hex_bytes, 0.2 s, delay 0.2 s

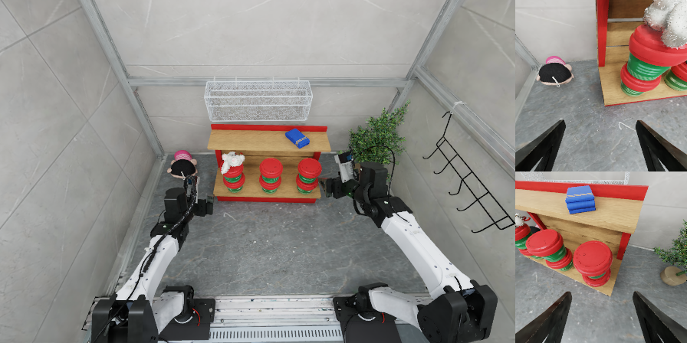R 267 618 492, -35 48 80, 92 3 38, 81. L -214 700 468, 15 48 86, 98 0 -17, 94. Camera 879, 0 77 64, 100 0 0

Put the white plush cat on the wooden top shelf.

8B782D7F680583B7E92729978AC7B1749836855000
